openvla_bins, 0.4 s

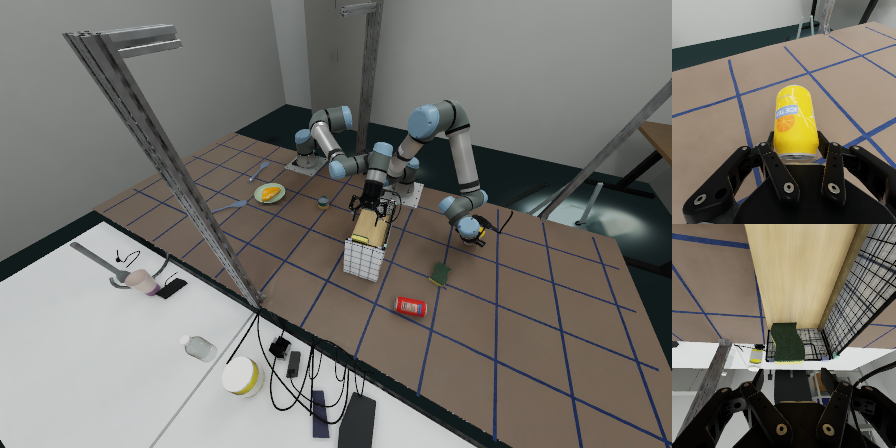R 114 0 894, -23 97 8, 94 24 -24, 88. L 697 74 1144, 54 16 83, 63 58 -52, 67. Camera 955, 1 -67 -74

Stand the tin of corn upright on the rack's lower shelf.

103 126 173 178 121 125 255 128 128 128 128 128 128 77
